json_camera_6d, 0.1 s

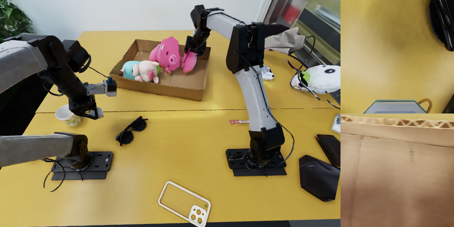R 110 -321 836, -21 25 95, 96 23 15, 51. L -269 -4 542, 12 59 80, 41 70 -58, 44. Camera 551, 0 -60 -80
{"right": {"position": [0.110, -0.321, 0.836], "rotation": [0.176, -0.942, 0.286, 0.962, 0.226, 0.154], "gripper": 0.051}, "left": {"position": [-0.269, -0.004, 0.542], "rotation": [0.903, -0.398, 0.161, 0.413, 0.700, -0.582], "gripper": 0.044}}

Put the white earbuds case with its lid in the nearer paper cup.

{"right": {"position": [0.108, -0.333, 0.828], "rotation": [0.184, -0.948, 0.261, 0.955, 0.235, 0.180], "gripper": 0.010}, "left": {"position": [-0.288, -0.015, 0.540], "rotation": [0.884, -0.420, 0.207, 0.462, 0.709, -0.532], "gripper": 0.033}}
